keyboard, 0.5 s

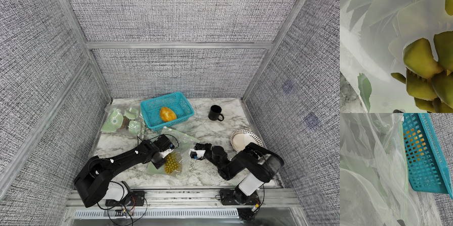R 158 813 406, -60 28 75, 22 -84 50, 6. L -68 822 304, 8 98 16, 61 8 -79, 0. Camera 887, 0 78 63, 100 0 0

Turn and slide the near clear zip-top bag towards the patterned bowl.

R> d29 f1 w16 q11 j1 x6 L> d55 s18 q3
